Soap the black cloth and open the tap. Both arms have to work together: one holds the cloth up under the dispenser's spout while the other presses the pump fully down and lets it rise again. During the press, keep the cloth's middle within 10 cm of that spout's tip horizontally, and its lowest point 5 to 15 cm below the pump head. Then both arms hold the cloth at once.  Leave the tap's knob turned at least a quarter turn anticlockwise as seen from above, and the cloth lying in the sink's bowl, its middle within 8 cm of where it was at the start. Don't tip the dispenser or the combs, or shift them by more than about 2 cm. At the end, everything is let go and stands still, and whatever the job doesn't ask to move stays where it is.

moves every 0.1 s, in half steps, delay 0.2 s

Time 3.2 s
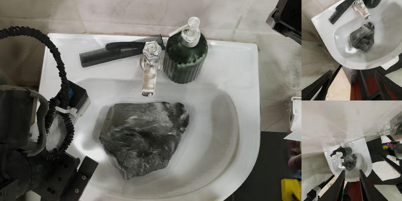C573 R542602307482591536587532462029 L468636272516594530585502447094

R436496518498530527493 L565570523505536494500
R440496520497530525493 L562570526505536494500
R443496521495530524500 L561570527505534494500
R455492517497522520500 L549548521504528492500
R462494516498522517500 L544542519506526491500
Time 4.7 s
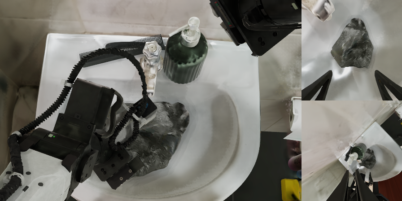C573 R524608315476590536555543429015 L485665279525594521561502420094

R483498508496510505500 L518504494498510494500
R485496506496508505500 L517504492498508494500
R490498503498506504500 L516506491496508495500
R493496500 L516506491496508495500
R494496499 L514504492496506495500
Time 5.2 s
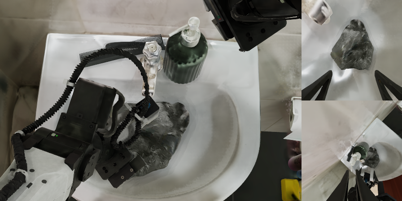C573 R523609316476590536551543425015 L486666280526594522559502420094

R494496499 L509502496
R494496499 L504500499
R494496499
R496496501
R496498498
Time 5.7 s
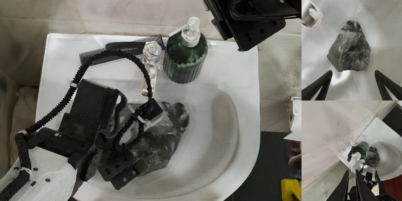C573 R522609316476590536549543424015 L488666279529594519557499418094

hold
hold
hold
hold
hold
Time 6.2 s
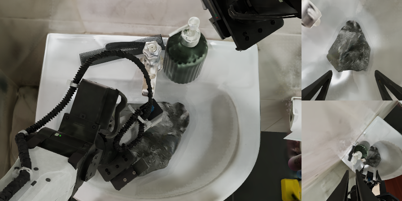C573 R522608316475590536549544425015 L488666278529594519557499418094

hold
L504510505
L509520508
L522544516
L530558523
L528546527504496499500
L525536533507492500500
L526526541510492497500
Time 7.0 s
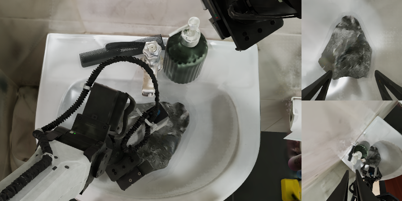C573 R522608316475590536549544425015 L491677278528595514555496417094

L524528542510492500500
L515518534510492500500
L511512532508494501500
L509510531508494501500
L510514530508494501500
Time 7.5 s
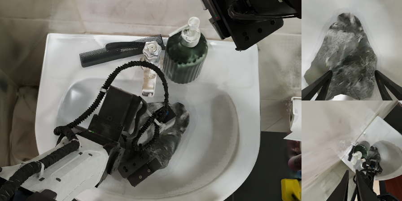C573 R522608316475590536549544425015 L495683280529594516556497417094

L510512530508494501500
L507506530508494501500
L509506531510494500500
L511508532510494500500
L513510533510494500500
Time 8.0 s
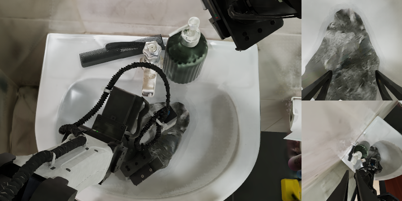C573 R522608316475590536549544425015 L495686280529595515556496417094

L513508533510494500500
L509504531510494500500
L506500528510494500500
L505500526510494500500
L505500526508494501460
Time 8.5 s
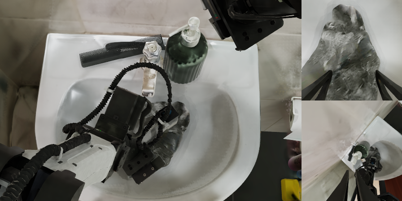C573 R522608316475590536549544425015 L496688281529594515556496417094

L505500526508494501460
L500502523508494504460
L495504524509494506460
L494502522509496506460
L495502524508496504460
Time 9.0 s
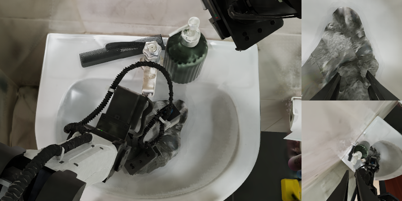C573 R522608316475590536549544425015 L498687282531594516556495417052

L495502524508494504460
L495502524508494504490
L494504522509494506490
L494502522509494506490
L495502524509494506490
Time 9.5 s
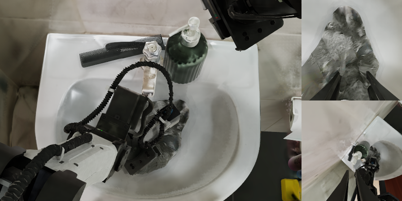C573 R522608316475590536549544425015 L498687282531594516556495417052

L494502522508496504490
L495502524508496504490
L495502524508494504490
L494504522509494506490
L494490522509494506490
L493476520509494506490
L493452518508496504490
L491426514508496504490
L491404512508494504490
L490394510509494506490
L489394506506494505490
L487396502505494506490
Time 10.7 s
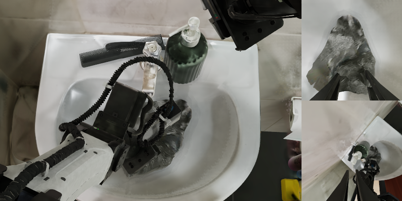C573 R522608316475590536549544425015 L498678282531593518556497417052

L487408502502496506490
L488422497499496506490
L488454494499496506516
L488476494499496506516
L490486497501496504514
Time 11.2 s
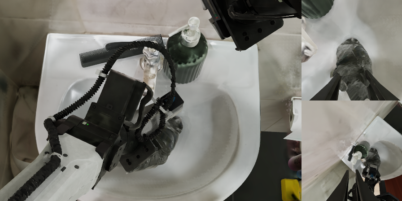C573 R522608316475590536549544425015 L497666282531593519556498417052

L492492499501496504500
L490494497501496504500
L490498497501496504527
L490504497501496504527
L490504497501496504514
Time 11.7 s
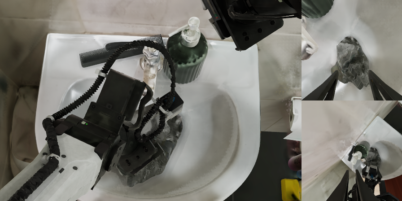C573 R522608316475590536549544425015 L497666282531593519556498418079

L490504497501496504500
L490504497501496504500
L490504497501496504500
L490502497
L494500499
hold
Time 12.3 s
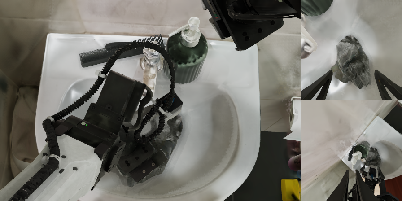C573 R522609316475590536549544425015 L496666281529594519557499418093

L500496503
L501496502
L501496502
L501496502
L502496499
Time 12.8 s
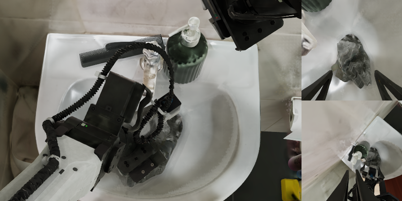C573 R522609316475590536549544425015 L496667281528594519558499418093

L503496500
L501496502
L501496502
L501496502
L501496502
L501496502
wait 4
L504512499500496500500
L506522498500490500500
L512552493500480500500
L514576492498472501500
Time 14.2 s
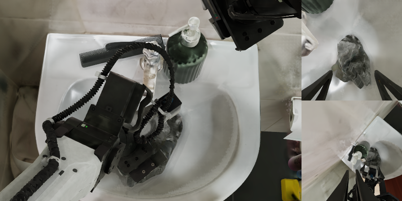C573 R522609316475590536549544425015 L496666282529594520558500419093

L511574494497474502500
L507576502497476502500
L506566508501478502500
L506564508501482502500
L504560505500486503500
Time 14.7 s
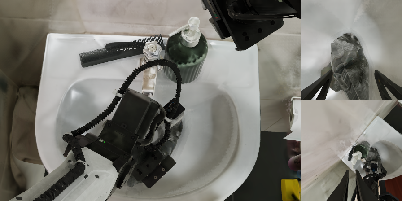C573 R522609316475590536549544425015 L499676280527594523567499426093

L502552506500490503500
L498550504497494502500
L497548500495496504500
L495540496494496505500
L494540495494496505500
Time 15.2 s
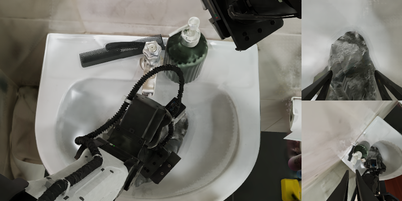C573 R522609316475590536549544425015 L501682282526593527571500430093

L495540496494496505500
L496544498494498505500
L496540498495498506500
L494534499495498506500
L494532499495498506500
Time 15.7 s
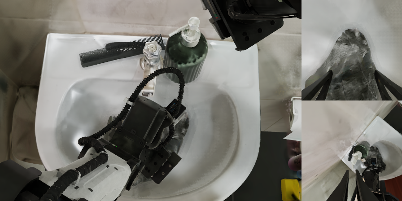C573 R522609316475590536549544425015 L502685282526593527572500430093

L495530496494498505500
L495530496494498505500
L495528496494498505460
L493528498495498506460
L494524495496498505460
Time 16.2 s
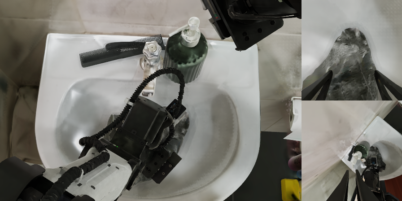C573 R522609316475590536549544425015 L502686283526593527572500431075

L494516489495500504460
L496514485493502500460
L496514481491502502462
L496512481491502502462
L496512481491502502462
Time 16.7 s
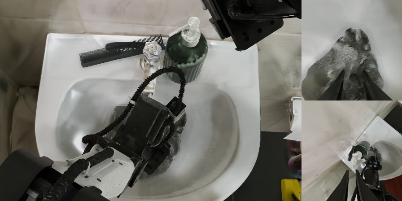C573 R522609316475590536549544425015 L502688285524592529573503432039

L496512481491502502490
L496512481491502502490
L497512482491502502490
L497512482491502502490
L497512482493502500490
L498512484493502500490
L497512482493502500490
L496512481491502502490
L494498482491502502490
L492484483491502502490
L490456487493502500490
L487430490493502500490
L486408491493502500490
L482398493494502502463
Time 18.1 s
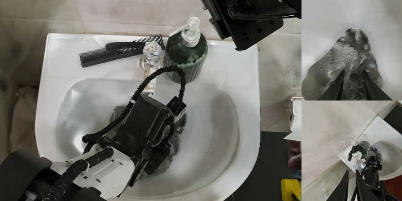C573 R522609316475590536549544425015 L502685284525593528573502431037

L478402487492502503487
L478398491494502502488
L479418489494502502489
L483434490496504501489
L486462495497504500530
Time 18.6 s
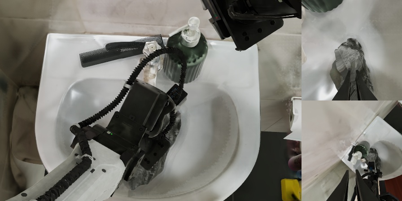C573 R522609316475590536549544425015 L501671285524593528573502432011

L489474498499504498530
L492480503502502496523
L495484506504502495500
L496490508505502496500
L494494509505502496500
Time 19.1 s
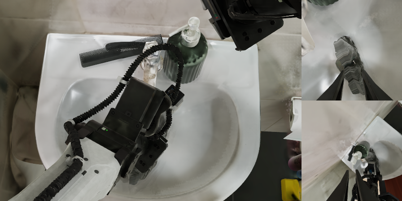C573 R522609316475590536549544425015 L498669283522595523573500432040

L496496508505502496540
L494496509505502496540
L496496508506502495534
L496494508506502495515
L496494508506502495507
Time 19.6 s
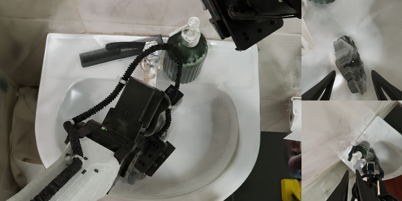C573 R522609316475590536549544425015 L498670283522595523573500432083

L496492508506502495500
L497492510506502495500
L498492507505502496500
L503488508505502496500
L504490505
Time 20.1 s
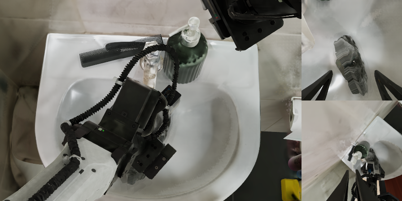C573 R522609316475590536549544425015 L497670283522595524573500432093

L502490503
L501490502
L501490504
L501490504
L500494503
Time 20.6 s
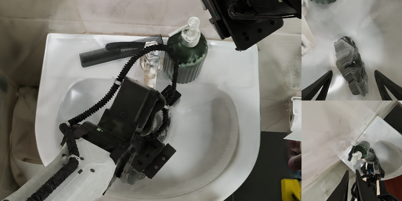C573 R522609316475590536549544425015 L498670283524594524572500431093

hold
hold
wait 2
L496508495502496499500
L492518489505492496500
L483540478511482492500
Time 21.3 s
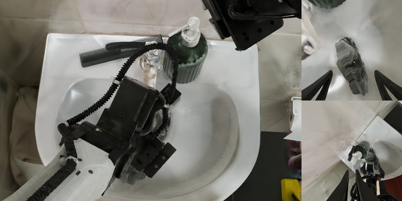C573 R522609316475590536549544425015 L498669284524594525572500431093

L479552473516474488500
L487538490516476488500
L500530513519478488500
L510524533522480489500
L505530524515484494500
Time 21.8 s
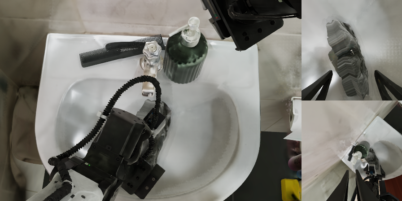C573 R522609316475590536549544425015 L494678276526592529578498437093

L500544513507488500500
L501542514504492502500
L504540515504494502500
L504536512502494503500
L504532512502494503500
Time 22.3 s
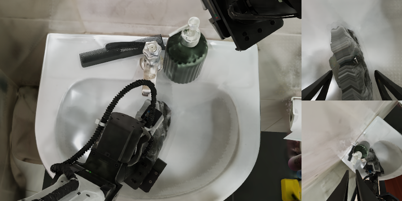C573 R522609316475590536549544424015 L495682279528589536581498441093

L504528512502494503500
L506530511502496503500
L507530512
L507528510
L507524510
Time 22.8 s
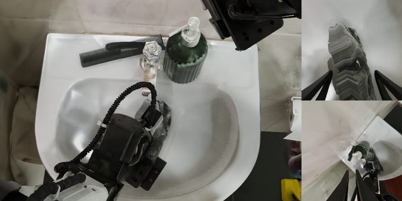C573 R522609316475590536549544424015 L494685280528589537581499442093

L509520508
L508518507
L509518506498496501460
L509518506498496501460
L510516503498498501460
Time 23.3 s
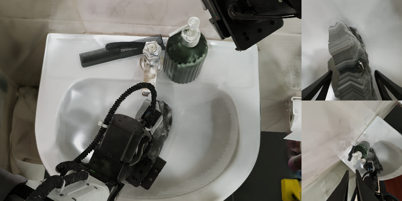C573 R522609316475590536549544424015 L494686281527588538582501442084

L506518491494500502460
L503516488494500502460
L501516484493500500460
L501516484491500502490
L501516484491502502490
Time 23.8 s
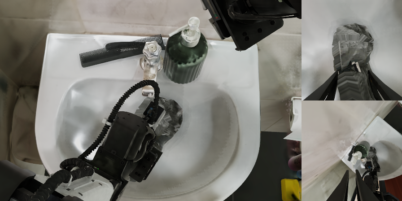C573 R522609316475590536549544424015 L495686283526587541583502444063

L500516483491502502490
L500516483491502502490
L500516483491502502490
L500516483491502502490
L500516483491502502490
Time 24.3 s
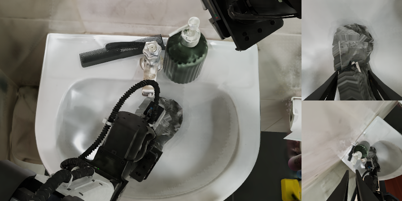C573 R522609316475590536549544424015 L495686283526587542583502444063

L500516483491502502490
L500516483491502502490
L500516483491502502490
L500516483491502502490
L500516483491502502490
L500516483491502502490
L500516483491502502490
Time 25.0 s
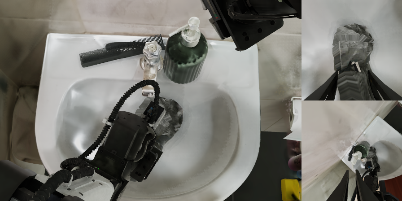C573 R522609316475590536549544424015 L495686283526587542583502444063

L500516483491502502490
L500516483491502502490
L500516483491502502490
L500516483491502502490
L498506481491502502490
L498498481491502502490
L497474477491502502490
L498452474491502502490
L498422474494502502490
L499402478497504500490
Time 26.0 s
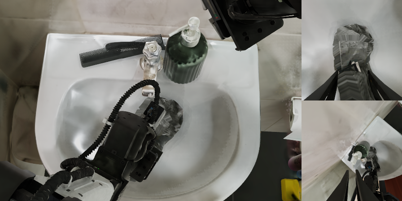C573 R522609316475590536549544424015 L495685282525588540583502444063

L500394483503510500490
L500396483507518502490
L501400484511530504490
L505400486516540508490
L510394493520548507490
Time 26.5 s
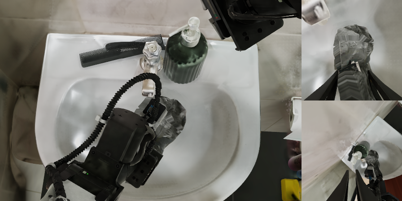C573 R522609316475590536549544424015 L495669279527588540580502441062

L512390499525552506490
L511390502526554505490
L510394503528554507490
L506406511528554507490
L505414516528554507490
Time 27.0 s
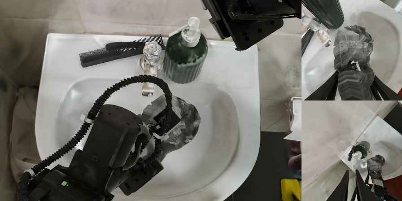C573 R522609316475590536549544424015 L497652277535584540559514420062

L504422525529554505490
L506426528531556504490
L507428530531556501490
L509430531531556501490
L511436532531558501490
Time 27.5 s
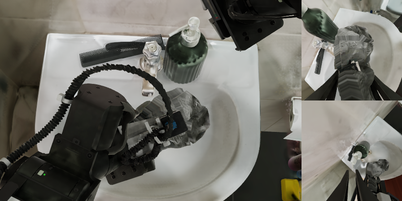C573 R522609316475590536549544424015 L497643281542582539535525410062

L510442530530558503490
L510448530528558504490
L510450530528558504490
L513458538527556502460
L515466536526554501460
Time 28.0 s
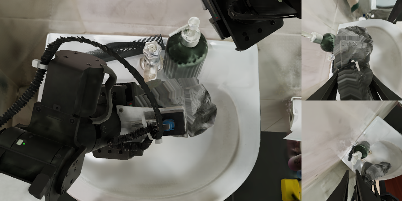C573 R522609316475590536549544424015 L498636288552577537506540408056

L513472528520544500460
L513474520517538500460
L510474517515530496490
L509474518512526496490
L508478517511522494490
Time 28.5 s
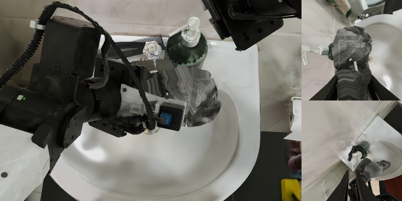C573 R522609316475590536549544424015 L501634295558575531480550416053

L506476515509520496490
L506476518511520494490
L507472522512518496490
L504472519511514494490
L502470513510510493490
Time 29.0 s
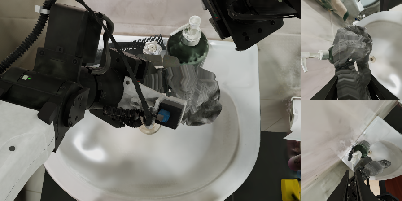C573 R522609316475590536549544424015 L502635298560575527471552419053

L502470509507508492490
L500470507507506492490
L500470507507504492490
L502470506507504492490
L502472506505504494490
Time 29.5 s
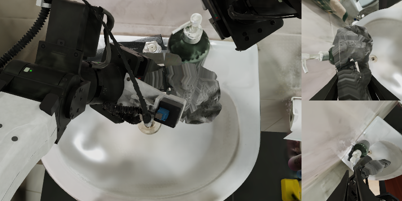C573 R522609316475590536549544424015 L502635299561575526469553421053

L502476506505504494490
L504482505505502496490
L501490502
L500494500
L500494500
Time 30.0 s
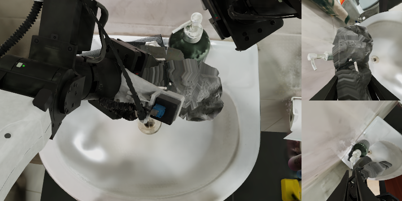C573 R522609316475590536549544424015 L502632300563573526469555422053

L500494500
L500494500
L500494500
L500496500
L500496500
L500496500
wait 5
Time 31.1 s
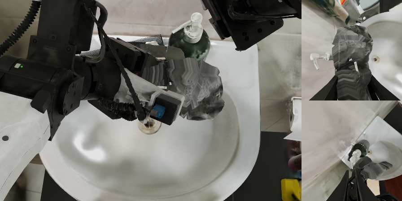C573 R522609316475590536549544424015 L502631300563572527469556423053

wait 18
R496506505
R496514511503500500500
R494526515504500502500
R489538518505500504500
R486540518506498505500
R484534519510498507500
R490528513506498505500
R496524508505498504500
R502516503501498502500
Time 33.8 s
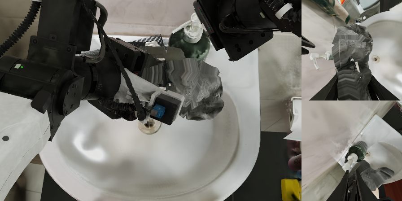C573 R522619316478592534550540423015 L502631300563573527469556423053

R508520497498498497500
R511522494496498495500
R513532490492498493500
R518542487491498492500
R518544487491498492500
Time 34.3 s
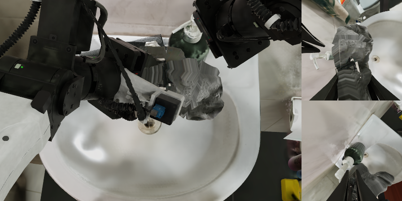C573 R523624315480593532551537422015 L502631300563573527469556423053

R513538490492498493500
R510532493494498495500
R506530495495498496500
R510534493494498495500
R506532495495498496500
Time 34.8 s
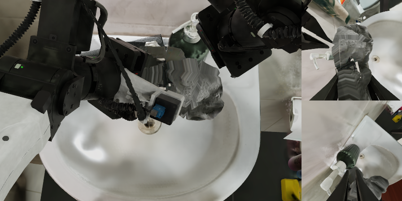C573 R526629312485595527553531421015 L502631300563573527469556423053

R506530498495498496500
R505530496493498498500
R505532496493496498500
R503532498493496498500
R503530498494496499500
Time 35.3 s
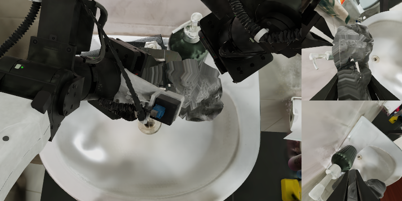C573 R527632311487596525553528420015 L502632300563573527469556423053

R500524500
R497522500
R494518502 L503496500
R494518502 L503496500
R494516502 L503496500
